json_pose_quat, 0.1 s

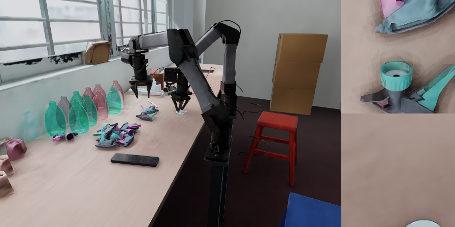R 252 -134 16, 11 -5 -99, -40 -92 0, 32. L 394 14 114, 0 -17 -99, -96 -27 5, 52. Camera -70 1050 428, 28 -90 -34, -95 -30 0
{"right": {"position": [0.252, -0.134, 0.016], "rotation": [0.014, 0.977, -0.204, 0.057], "gripper": 0.032}, "left": {"position": [0.394, 0.014, 0.114], "rotation": [0.068, 0.796, -0.600, 0.050], "gripper": 0.052}}

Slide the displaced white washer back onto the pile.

{"right": {"position": [0.251, -0.134, 0.023], "rotation": [0.014, 0.978, -0.203, 0.053], "gripper": 0.031}, "left": {"position": [0.395, 0.014, 0.114]}}
